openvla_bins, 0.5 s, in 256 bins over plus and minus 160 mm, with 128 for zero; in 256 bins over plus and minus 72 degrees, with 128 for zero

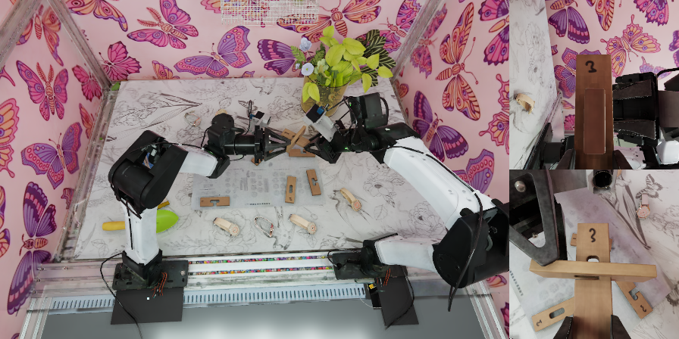R 157 -71 776, -61 0 79, 54 -73 42, 27. L 88 -69 785, 100 0 1, 1 -50 -87, 27. Camera 825, 1 -48 -88

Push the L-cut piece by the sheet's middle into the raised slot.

125 126 129 128 128 128 41 129 128 128 128 128 128 40
